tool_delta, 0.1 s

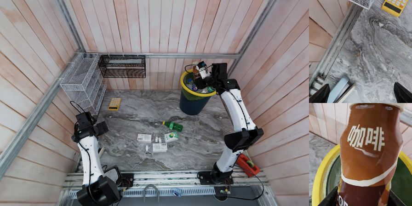R 294 535 620, -21 56 80, 89 -23 40, 59. L -349 714 344, -24 85 48, 88 -2 47, 90. Camera 895, 1 78 62, 100 -1 0

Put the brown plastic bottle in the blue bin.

R521544551486524529460 L500500500500500500501
